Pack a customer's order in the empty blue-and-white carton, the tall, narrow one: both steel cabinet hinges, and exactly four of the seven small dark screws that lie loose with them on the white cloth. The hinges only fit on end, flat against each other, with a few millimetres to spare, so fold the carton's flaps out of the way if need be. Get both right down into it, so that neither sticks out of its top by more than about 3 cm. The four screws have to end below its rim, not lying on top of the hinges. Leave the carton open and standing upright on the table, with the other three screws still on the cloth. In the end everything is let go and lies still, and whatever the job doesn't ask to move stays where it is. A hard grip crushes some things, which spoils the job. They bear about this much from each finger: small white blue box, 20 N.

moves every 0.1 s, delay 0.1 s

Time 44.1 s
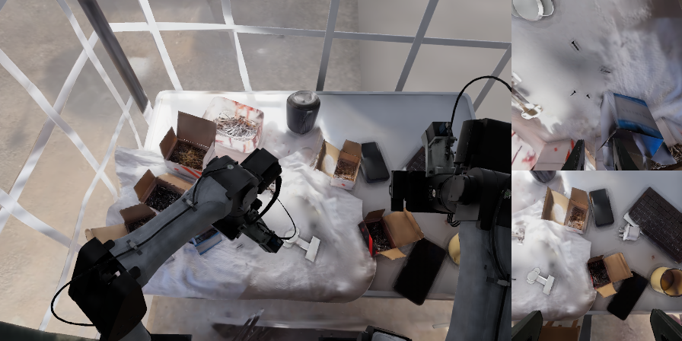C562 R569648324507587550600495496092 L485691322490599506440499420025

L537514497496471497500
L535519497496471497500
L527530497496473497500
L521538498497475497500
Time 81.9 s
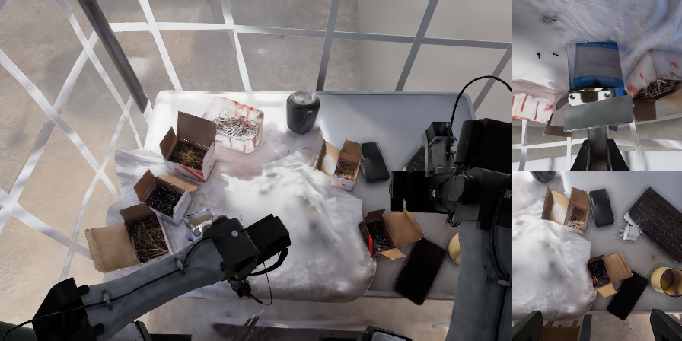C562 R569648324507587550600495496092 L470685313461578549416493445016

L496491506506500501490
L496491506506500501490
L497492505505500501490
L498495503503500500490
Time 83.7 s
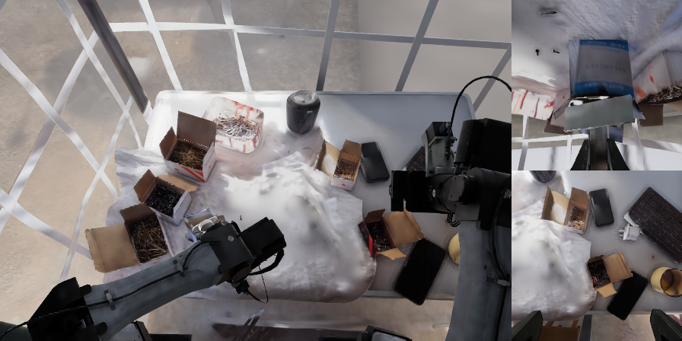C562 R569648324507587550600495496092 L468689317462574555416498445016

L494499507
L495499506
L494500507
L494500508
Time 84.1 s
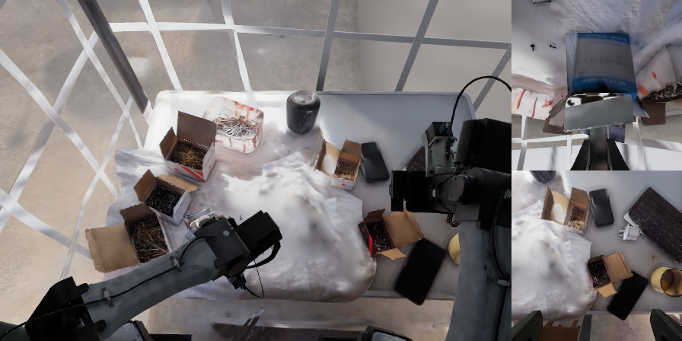C562 R569648324507587550600495496092 L467689319462574555416497446016

L493500508
L495499505
L496499503
L498499502
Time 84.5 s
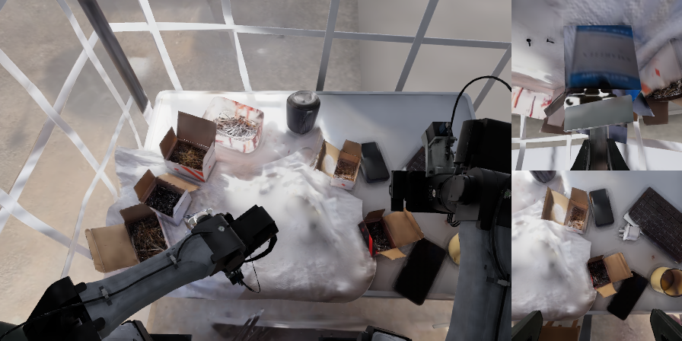C562 R569648324507587550600495496092 L466689321461574555416497446016

L498500501
L498500501
L498500501
L498500501
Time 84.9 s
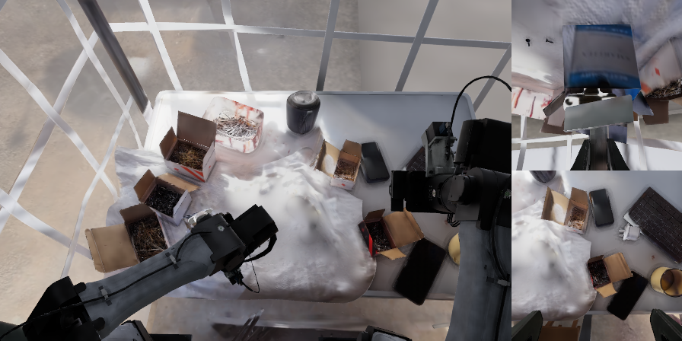C562 R569648324507587550600495496092 L465689321461574555416496446016

hold
hold
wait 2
L499502501
L498505503500498500490
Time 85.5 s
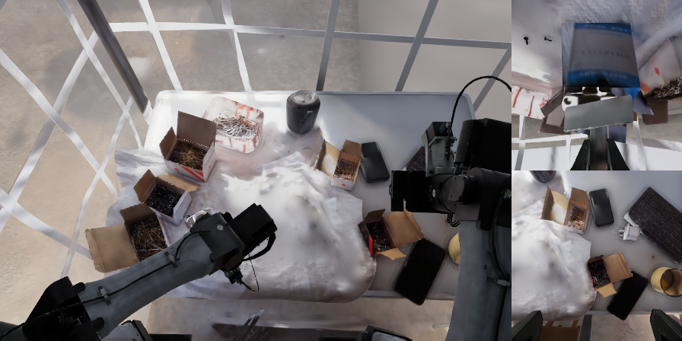C562 R569648324507587550600495496092 L465689321461574555416497445016

L498507502
L499509500500499501490
L500510499
L500510499501500502490
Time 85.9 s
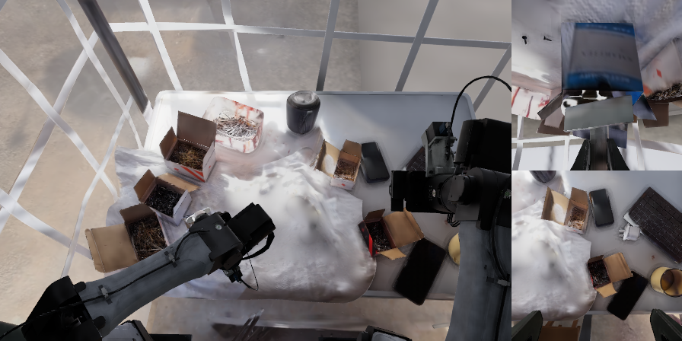C562 R569648324507587550600495496092 L464691322461574555417498444016

L501511499502500503490
L501510498502500503490
L502511497503500504490
L503514495503500504490
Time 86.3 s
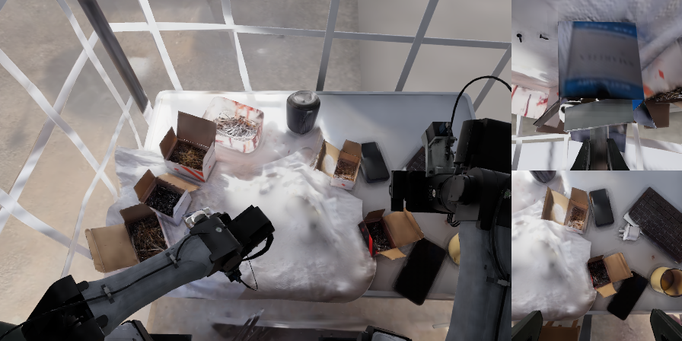C562 R569648324507587550600495496092 L464692323460571557417499444016

L503515494502500504490
L500500500500500500490
L500500500500500500490
L502501499
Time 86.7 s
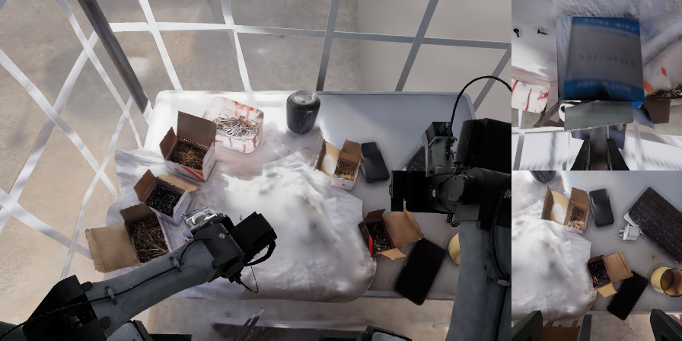C562 R569648324507587550600495496092 L464692323459567561417500444016

L502501499
L502501499
L503501498496500497490
L503501497492500495490
L504500496488500493490
L506500496486500491490
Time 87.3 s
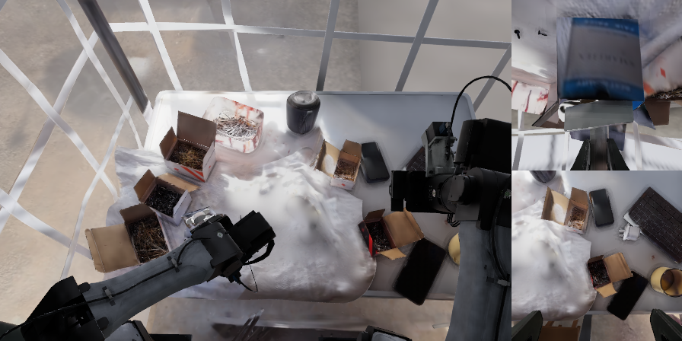C562 R569648324507587550600495496092 L463692322460570559417500444016

L508500497489500492490
L508499498494501494490
L508498499496501495490
L507497499497501496490
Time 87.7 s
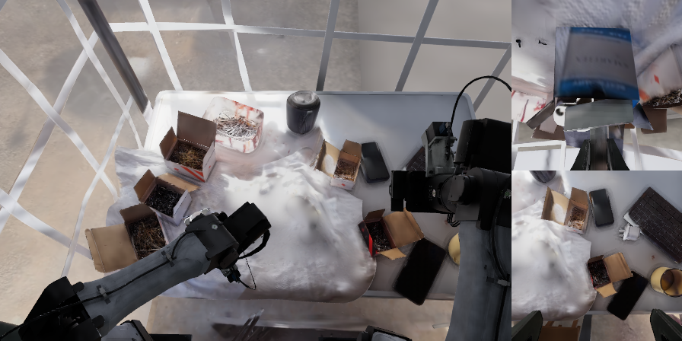C562 R569648324507587550600495496092 L463692322462576553418498443016

L507497499497501497490
L508497499498501497490
L507498500499500497490
L503499500
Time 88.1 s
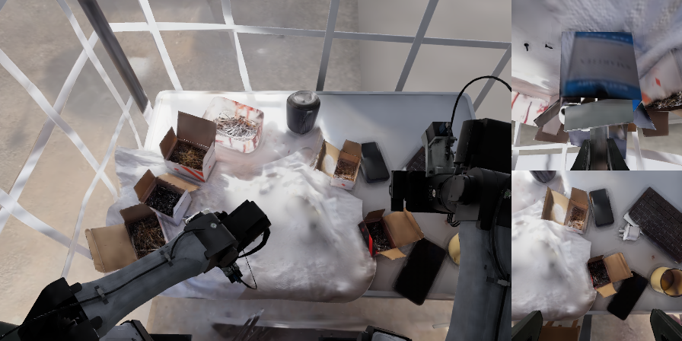C562 R569648324507587550600495496092 L465692321465578551417500444016

hold
hold
hold
L500502499501499502490
L499505499502499503490
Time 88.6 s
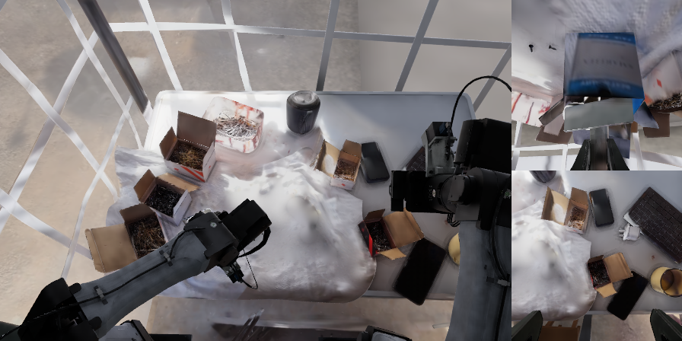C562 R569648324507587550600495496092 L465692321465579551417500444016

L498508499504498505490
L499510498506498506490
L497510497505498506490
L495512497506498507490
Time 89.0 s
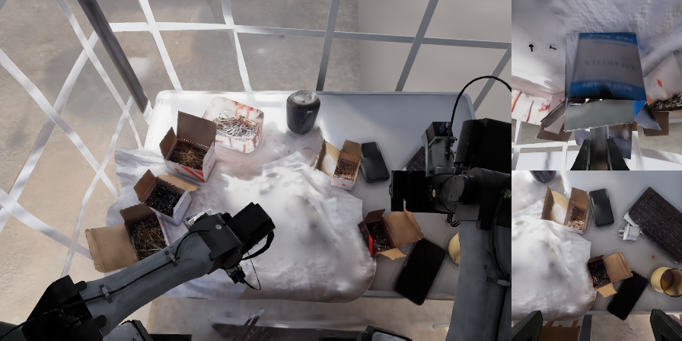C562 R569648324507587550600495496092 L466692321463577553418500443016

L494514497506498507490
L495514497505498507490
L494515497505498507490
L495516497506498507490
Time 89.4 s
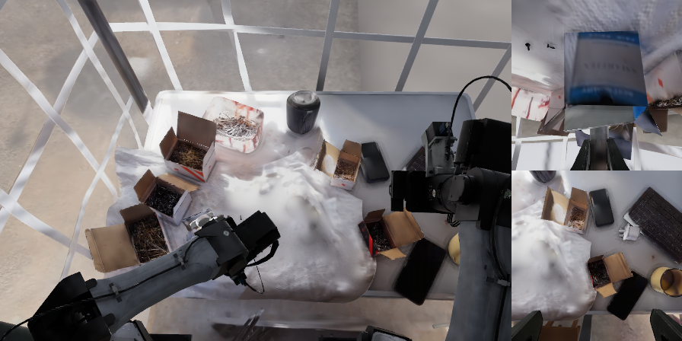C562 R569648324507587550600495496092 L466693321460572557418500442016

L494516497505498506490
L494519496505498507490
L494518496505499507490
L494516496504499507490
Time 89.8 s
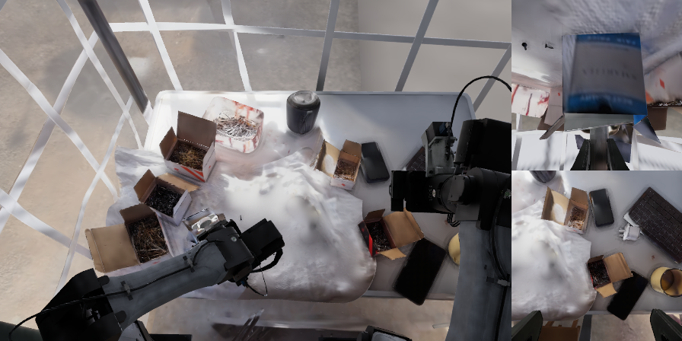C562 R569648324507587550600495496092 L467695321457567561419501442016

L494515496502499505526
L493514496500499504526
L500500500500500500519
L500500500
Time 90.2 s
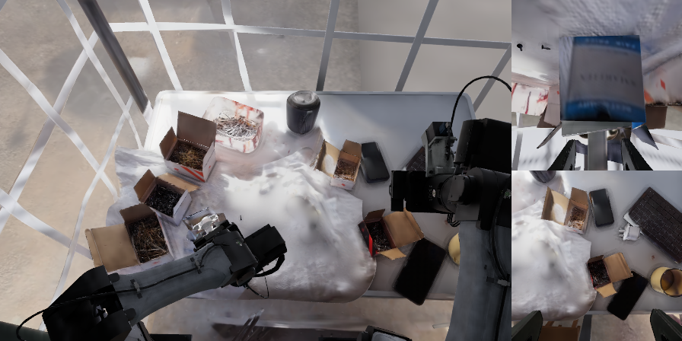C562 R569648324507587550600495496092 L466696321455564562419500442040

hold
hold
hold
L499499500500500500486
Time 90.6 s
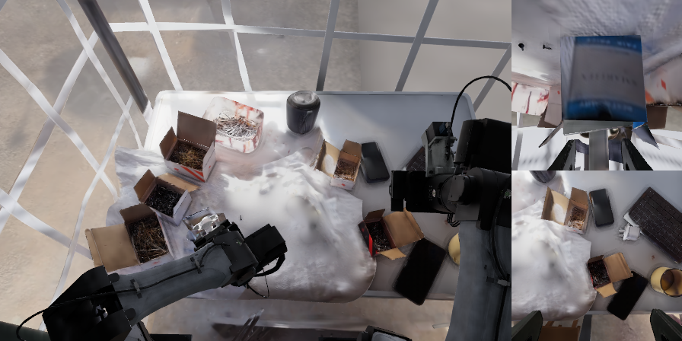C562 R569648324507587550600495496092 L467696321455564563419500442040

L499497500500500500486
L499497500500500500467
L500497500500500500473
L501497500500500500485
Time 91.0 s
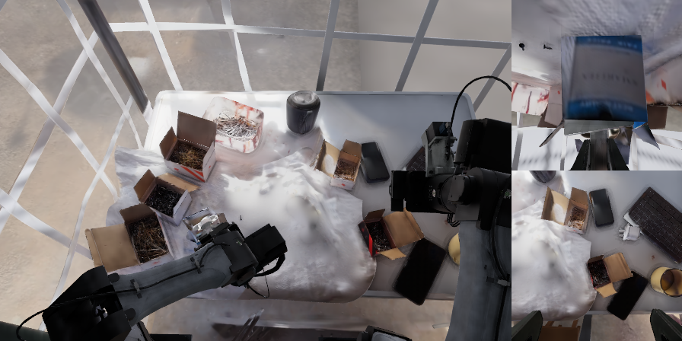C562 R569648324507587550600495496092 L467696321455564562419501442015

L501497500501500500485
L500497500501500500485
L499496500498499501490
L498495499496499502490
